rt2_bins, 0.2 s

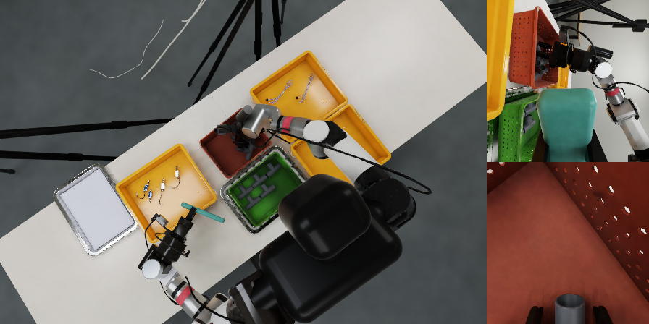R 471 -35 25, 16 32 -94, 85 -53 -4, 37. L 299 278 198, 56 -81 -17, 9 -15 98, 28. Camera 244 81 1271, 9 -6 -99, -58 -81 0

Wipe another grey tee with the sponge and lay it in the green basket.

0 128 129 126 127 127 129 255 128 128 128 128 128 128 255
